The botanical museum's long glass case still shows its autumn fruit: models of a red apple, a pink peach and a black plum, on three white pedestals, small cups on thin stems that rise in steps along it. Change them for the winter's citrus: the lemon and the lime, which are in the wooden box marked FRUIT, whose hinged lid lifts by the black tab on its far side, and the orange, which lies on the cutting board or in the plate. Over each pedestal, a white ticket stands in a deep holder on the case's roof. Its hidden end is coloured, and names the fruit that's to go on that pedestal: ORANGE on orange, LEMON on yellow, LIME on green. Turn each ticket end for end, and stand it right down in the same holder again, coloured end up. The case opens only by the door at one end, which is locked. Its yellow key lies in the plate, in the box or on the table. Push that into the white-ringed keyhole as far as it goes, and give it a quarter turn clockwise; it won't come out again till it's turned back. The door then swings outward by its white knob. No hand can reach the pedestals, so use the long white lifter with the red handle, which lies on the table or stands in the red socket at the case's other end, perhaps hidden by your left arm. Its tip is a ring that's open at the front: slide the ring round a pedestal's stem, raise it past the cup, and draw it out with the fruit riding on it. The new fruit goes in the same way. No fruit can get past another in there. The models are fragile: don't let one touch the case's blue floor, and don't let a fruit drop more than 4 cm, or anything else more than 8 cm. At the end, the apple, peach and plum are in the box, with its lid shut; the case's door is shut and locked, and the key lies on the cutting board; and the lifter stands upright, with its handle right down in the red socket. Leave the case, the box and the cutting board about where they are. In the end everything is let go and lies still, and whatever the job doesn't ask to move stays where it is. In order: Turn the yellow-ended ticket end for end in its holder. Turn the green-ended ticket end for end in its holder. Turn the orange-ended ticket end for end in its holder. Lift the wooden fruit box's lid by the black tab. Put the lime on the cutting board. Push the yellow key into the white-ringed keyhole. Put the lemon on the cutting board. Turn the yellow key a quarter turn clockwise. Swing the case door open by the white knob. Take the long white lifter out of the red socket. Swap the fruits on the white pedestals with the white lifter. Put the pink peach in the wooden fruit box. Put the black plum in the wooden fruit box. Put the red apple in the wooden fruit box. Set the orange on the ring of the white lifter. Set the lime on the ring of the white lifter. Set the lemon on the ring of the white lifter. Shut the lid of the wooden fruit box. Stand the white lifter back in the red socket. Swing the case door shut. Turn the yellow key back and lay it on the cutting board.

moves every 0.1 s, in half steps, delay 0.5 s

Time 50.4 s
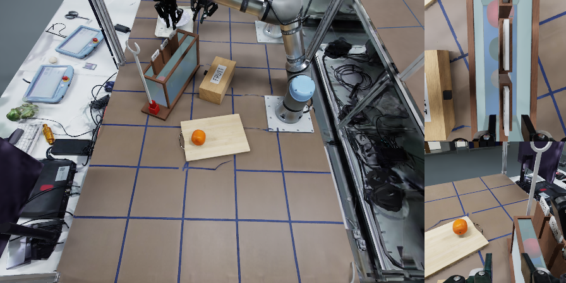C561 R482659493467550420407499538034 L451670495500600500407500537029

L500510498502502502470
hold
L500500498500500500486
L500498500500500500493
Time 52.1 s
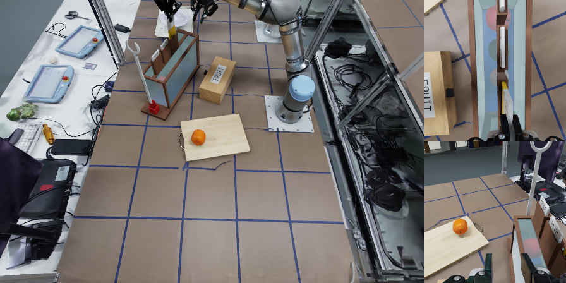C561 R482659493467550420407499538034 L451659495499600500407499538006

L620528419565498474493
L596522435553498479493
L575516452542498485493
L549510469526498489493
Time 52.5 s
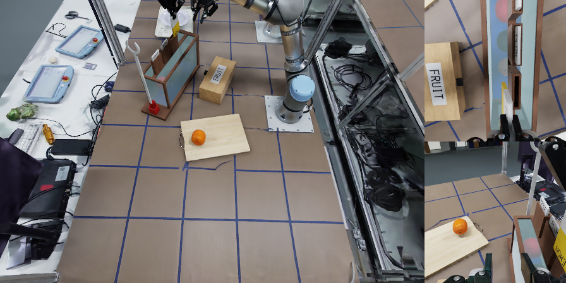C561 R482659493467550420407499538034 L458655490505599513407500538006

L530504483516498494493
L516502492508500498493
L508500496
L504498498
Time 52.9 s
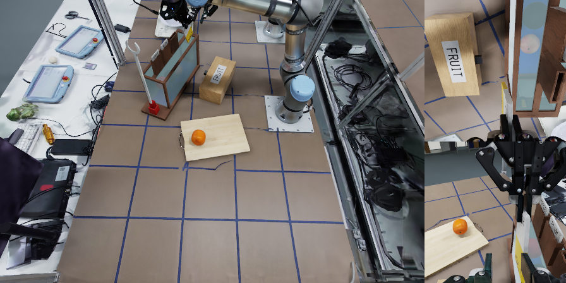C561 R482659493467550420407499538034 L472658480516591538407500538006

hold
hold
hold
hold
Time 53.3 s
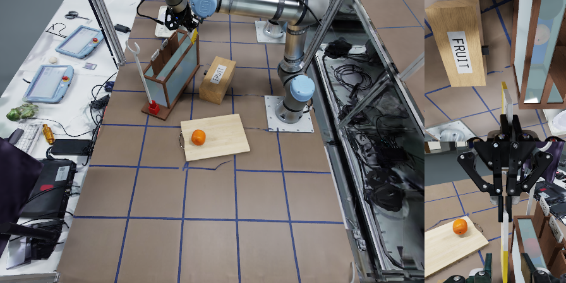C561 R482659493467550420407499538034 L476659478519587546407500537006

hold
hold
R496508486
R491514474500498498500
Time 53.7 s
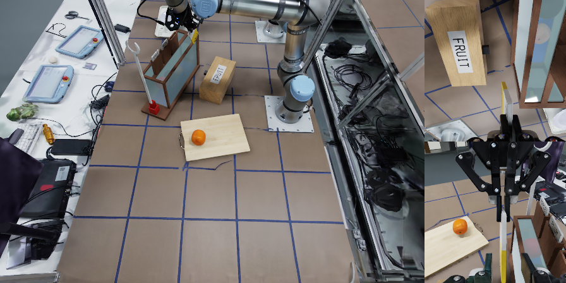C561 R482659493467550420407499538034 L476659477519587546407500538006

R485528452502498496500
R478540433
R478538435
R480534443
R485524460502500498466
R491516474500500498466
R494510484500500500466
R498506490
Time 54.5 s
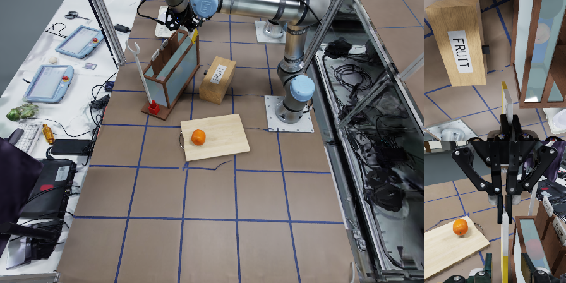C561 R481662489468551420407500537034 L476659477518587546407500538006

R498504494500500500479
R500502496500500500493
R500502496500500500494
R500502498500500500494
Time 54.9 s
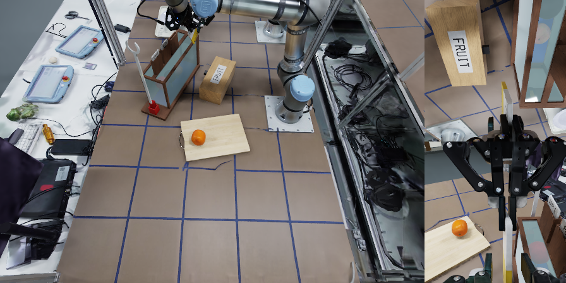C561 R479665484468551420407500537028 L477659477519587546407500538006

L500500502500500498523
L500500500500500498523
L500498500500500498523
L500498500500500498523
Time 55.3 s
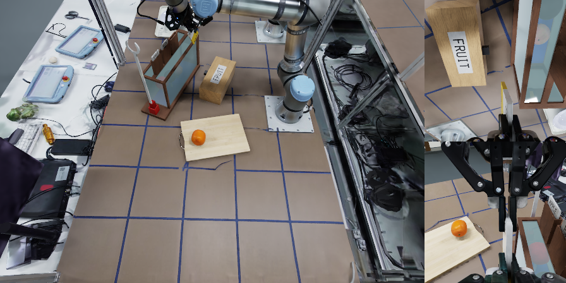C561 R479665483468551420407500537006 L476659477518587546407500538006

L498490494500500500511
L498482490
R500500500504494508494 L493464480
R500500500508488518494 L489448470
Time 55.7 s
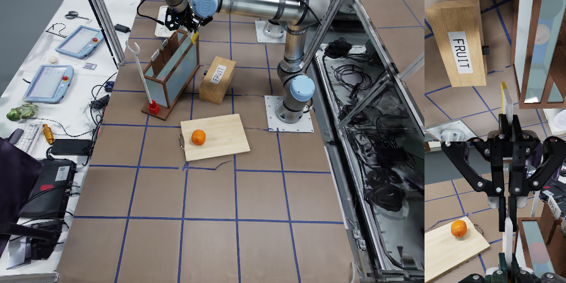C561 R478665483468551420407500537006 L476659477518587546407500538006

R500500500517470544494 L489448470
R500500500528456569494 L489452472
R500500500539436599494 L491466480
R500500500547422621494 L496480486
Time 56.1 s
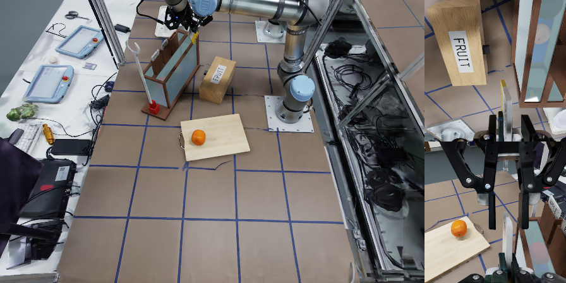C561 R479665483468551420407500537006 L476658477519587546407500538029

R500500500554410637494 L498490492
R500500500558404646494 L498496496
R500500500560402652494 L500498496
R498500500562398658494
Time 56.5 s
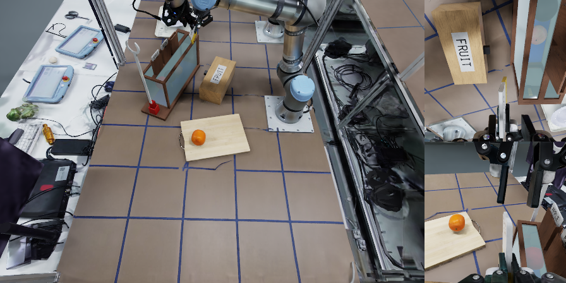C561 R479665483468552420405483527006 L475652474519587546407500538030

R498500502564396662494
R498500502565392668494
R500500500567388672494
R500498500569384678494
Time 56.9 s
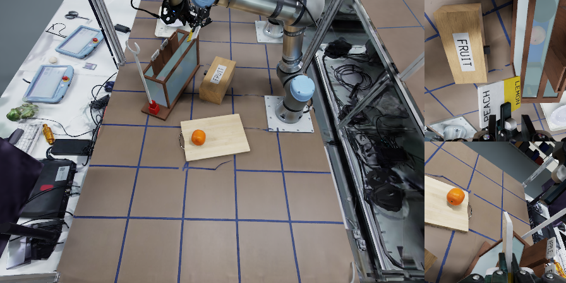C561 R479665482469551420424436489006 L475650473519587546407500538030

R500498500571382680494
R500498502571382684494
R498498502569388674494
R500498502565394664494
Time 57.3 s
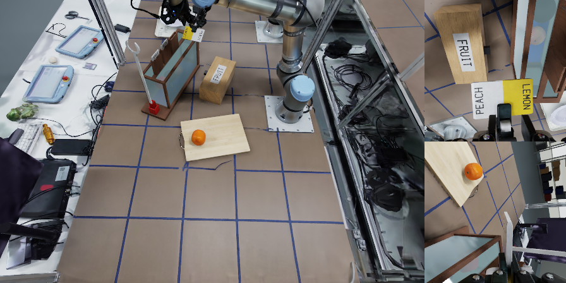C561 R479666482469551420479414453006 L474650472519587546407500538030

R498498502554410639494
R500498502545426615494
R500496502532448581494
R500496502519468551494
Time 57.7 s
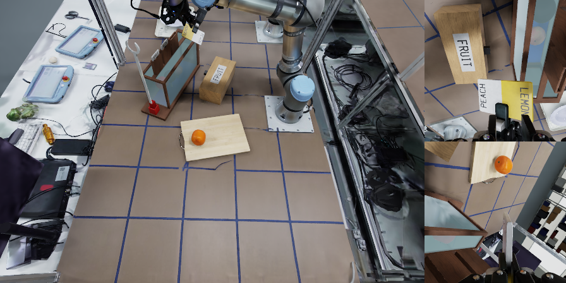C561 R480666482469551420544433440006 L474650472519587546407500538030

R500496502511484528494
R500494502504492514494
R500494502502496506494
R500494500
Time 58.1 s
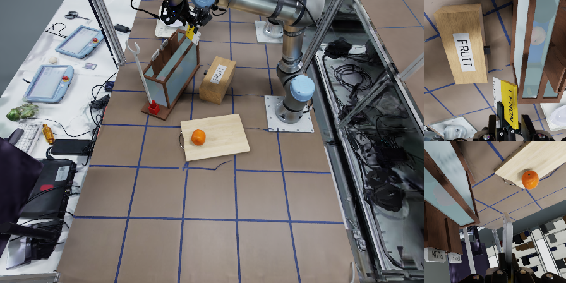C561 R480667482469552420587481454006 L475650472519587546407500538030

R500496500
hold
hold
hold
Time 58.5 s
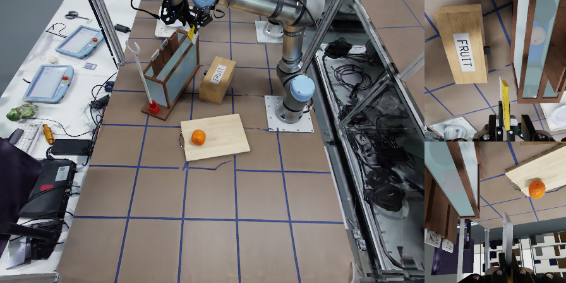C561 R479667483469552420593498463006 L475650472519587546407500538030

hold
hold
hold
L502510504502500498500
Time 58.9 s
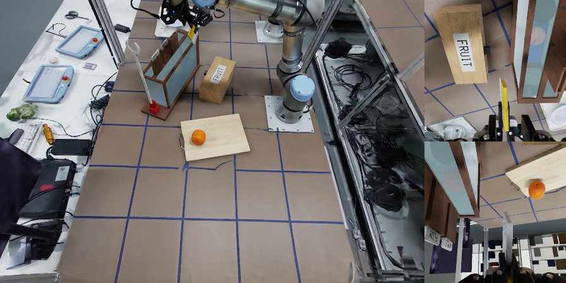C561 R479666483469552420593499464006 L475650472519587546407500538030

L504522508504500496500
L508542514506498492500
L513558520508498490500
L513554520506500492500
L511548520
L508532516502500498470
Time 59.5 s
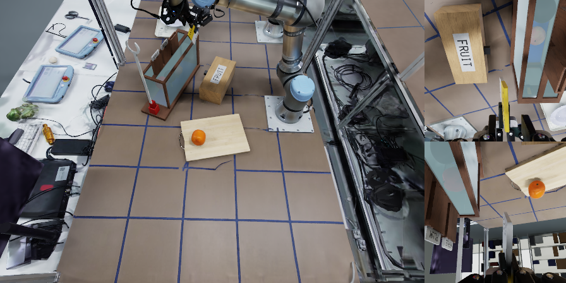C561 R479666483469552420593499464006 L475650472519587546407500538030

L506522512500500500470
L504512506500500500470
L502506504
L500504502500500500486
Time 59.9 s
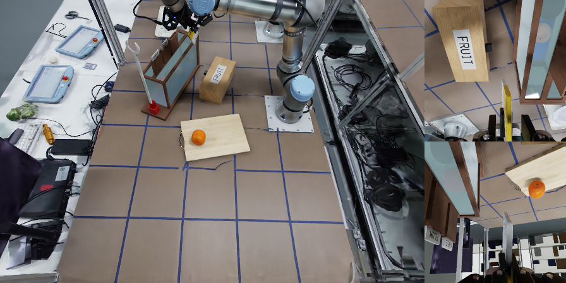C561 R479666483469552420593499464006 L476656474522585548407502537030

L502502502500500500493
R502500502500500500528 L502502502500500500493
R502500502500500500528 L502502500500500500493
R502498502500500500528
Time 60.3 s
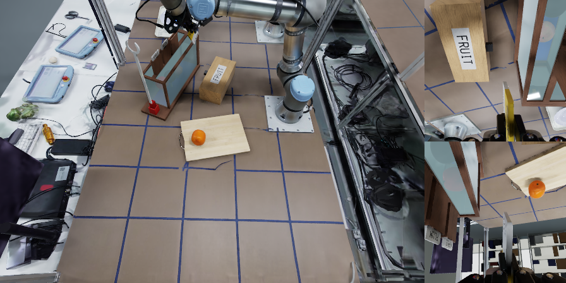C561 R479666483469552420593499464006 L476659476522585549407503537010

R502498502500500500528
R506490512500500500517
R509484522
R517470544 L492498508492500502494
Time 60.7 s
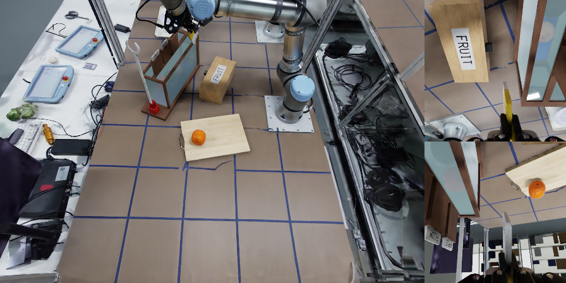C561 R479666483469552420593499464006 L476659476522585549407502537006

R526458561 L484494516486500506494
R526458563 L463486541462500517494
R524460557 L444478564443500526494
R517472542 L428470582423500534494
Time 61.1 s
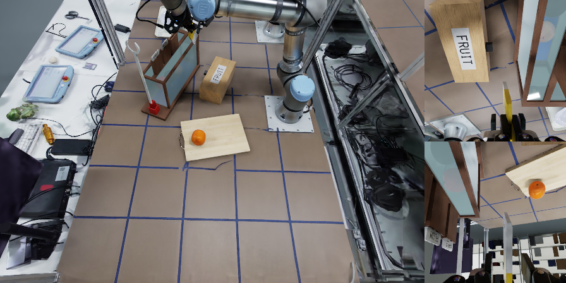C561 R480666483469552420593499464034 L477659476522585549407502537006

R511482526 L417462596411500540494
R506488514 L395476593425500536494
R504494506 L374490587443500530494
R502496504 L384502567465500519494
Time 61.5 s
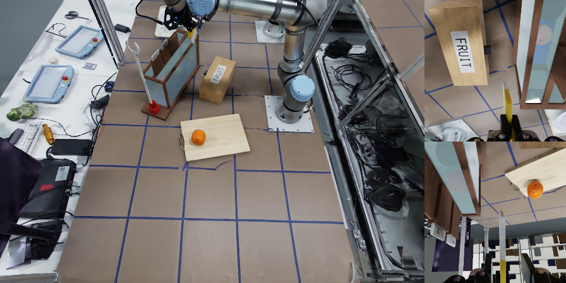C561 R482662489469552420593499464034 L475658478520588543407502537006

R502496502 L399512549482500510494
L431514530492500504494
L458512517
L476508509
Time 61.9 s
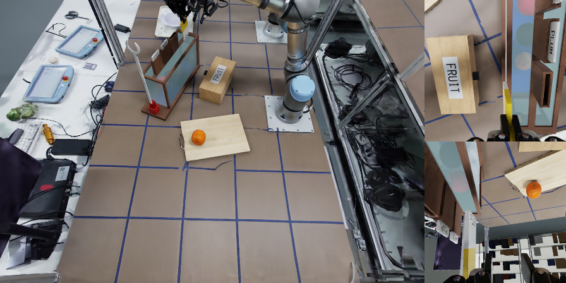C561 R483660493469552420593499464034 L466655488507599511407502538006

L488506504
L494504502
L498504502
hold
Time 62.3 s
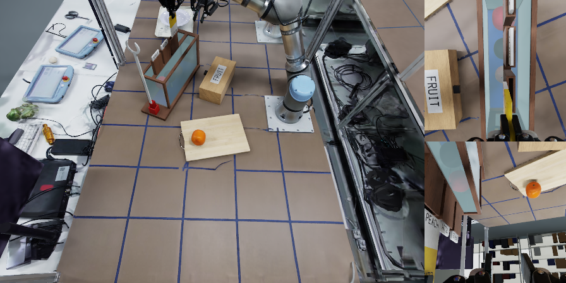C561 R484659493469552420593499464034 L453656494500600501407500537006

hold
hold
hold
hold
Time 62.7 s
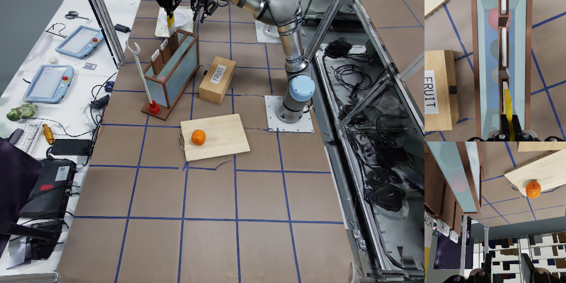C561 R484659493469552420593499464034 L451656495500600500407500537006

L502504500
L500506500498500500494
L500504500
hold
L500506500
L500510500
L500520500
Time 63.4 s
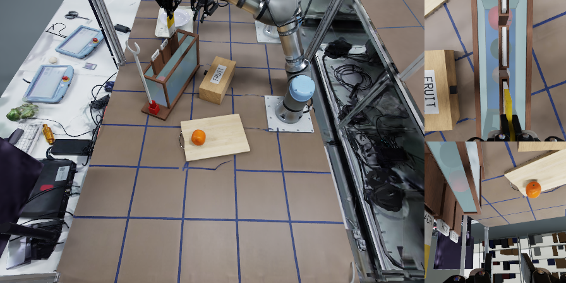C561 R484659493469552420593499464034 L451657495501600500407501537006

L500526500
L500550500
L500572500
L500590500
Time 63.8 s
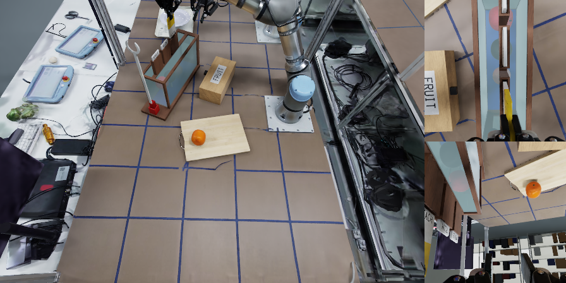C561 R483659493469552420593499464034 L451658495501600499407501537006

L500602500
L500590500
L500576500
L500548500500500500524
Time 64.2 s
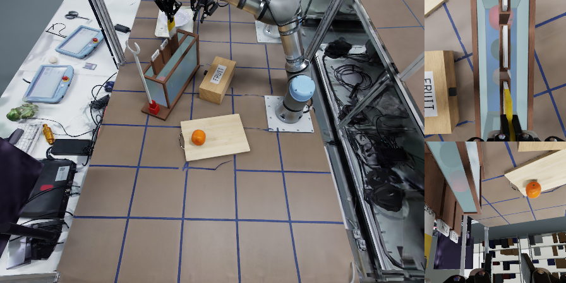C561 R483659493469552420593499464034 L451662495501600499407501537006

L500526500500500500524
L500510500500500500524
L500502500500500500524
L494498490500500502510
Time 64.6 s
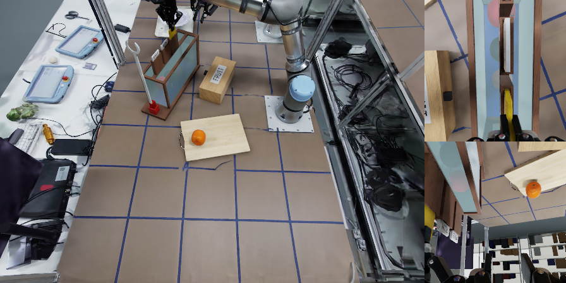C561 R483659493469552420593499464034 L451672495501600499407501537006

L489498478
L477500447
L466500417
L459502399
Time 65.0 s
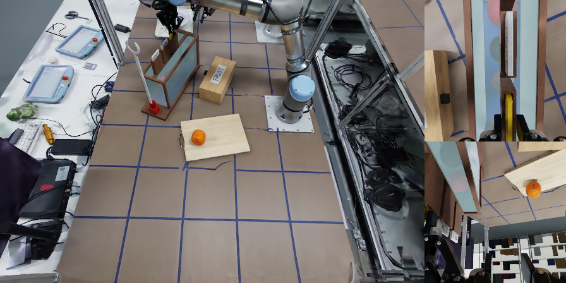C561 R483659493469552420593499464034 L451678495501600499407502537024

L457502389502498502500
L461504405
L468504423
L479502449
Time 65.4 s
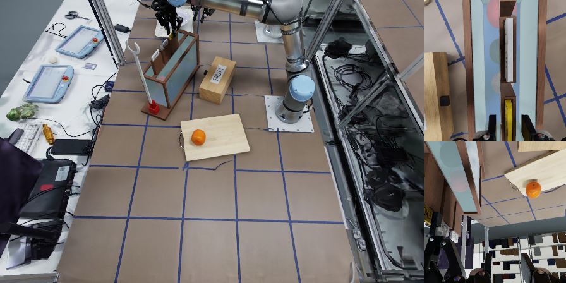C561 R483659493469552420593499464034 L450678493501600499407501537029

L485500468
L492500482500500500470
L494502490500500500470
L496502494500500500470
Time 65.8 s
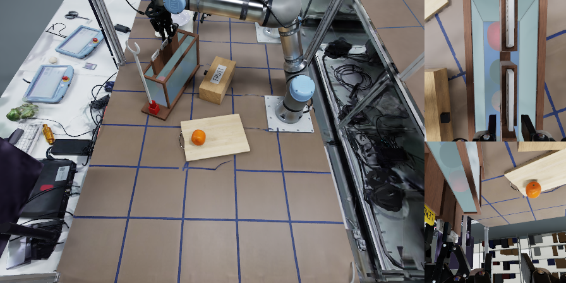C561 R484659493469552420593499464034 L446678481500600499407500537029

L498502496
L498502498500500500487
L498502498500500500493
L498486498500500500494
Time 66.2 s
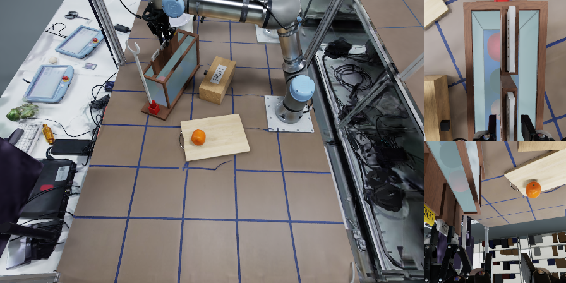C561 R484659493469552420593499464034 L444679476500600500407500537029

L498470498500500500494
L498430498
L500394498
L496368498
